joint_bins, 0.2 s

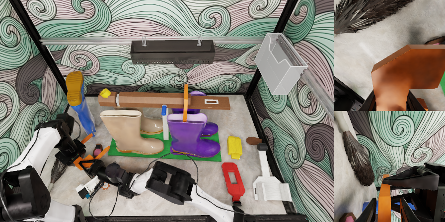R joints 70 144 86 60 1 -88, 221 316 112, 35 94 4, 2 -5 100, 35. L joints 8 85 66 -72 -2 -46, 241 347 116, -2 3 -100, 81 -58 -4, 40. Camera -127 -56 888, 64 1 -77, 0 -100 -1

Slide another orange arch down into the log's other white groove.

128 131 133 126 128 128 99 128 128 128 128 128 128 0
